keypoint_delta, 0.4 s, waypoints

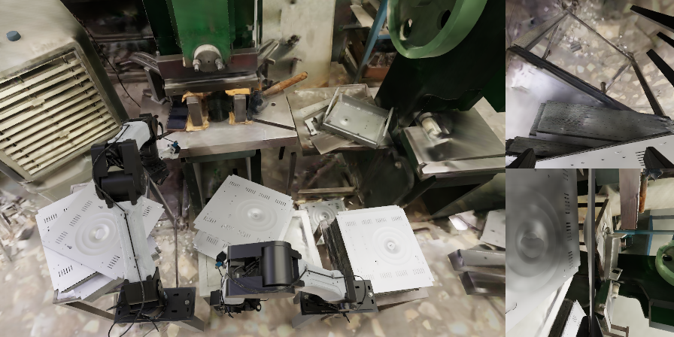R 30 901 285, 21 34 92, 16 -94 31, 2. L -350 884 539, -16 98 -8, 70 6 -71, 82. Camera 880, 1 84 54, 100 -1 0

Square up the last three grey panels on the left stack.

R499512496491467514490475507 L501511487491487473492500461
